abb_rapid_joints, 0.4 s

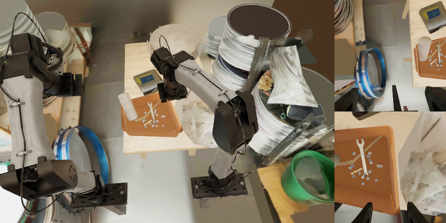R joints 29 97 88 -70 6 20, 315 -72 171, 23 2 -97, 15 -99 2, 48. L joints 13 77 98 -83 6 11, 277 274 306, 47 -1 -88, 0 -100 2, 92. Camera -174 -29 833, 54 -3 -84, -7 -100 -1
T_ROB_R: MoveAbsJ [29.3,96.7,88.4,-69.8,5.6,19.9], vmax, fine, tool0;
T_ROB_R: g_MoveTo 47.8;
T_ROB_L: MoveAbsJ [12.6,77.4,97.8,-83.4,6.5,10.9], vmax, fine, tool0;
T_ROB_L: g_MoveTo 92.2;

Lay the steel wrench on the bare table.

T_ROB_R: MoveAbsJ [36.3,113.2,90.5,-58.6,4.6,26.4], vmax, fine, tool0;
T_ROB_R: g_MoveTo 38.9;
